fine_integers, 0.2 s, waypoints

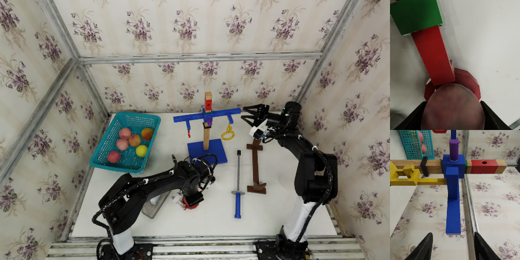R 490 -195 279, 37 93 0, 0 0 100, 50. L 209 49 42, 2 -3 -100, -87 -50 0, 63. Camera -113 27 923, 63 0 -78, -2 -100 -1
49026,-19530,27937,3903,20162,20172,4960,20946,4887,4211,27038,-15656,484,6336

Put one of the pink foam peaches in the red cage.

49026,-19530,27934,3925,20174,20179,5022,20443,5628,4380,27168,-15730,-117,8244
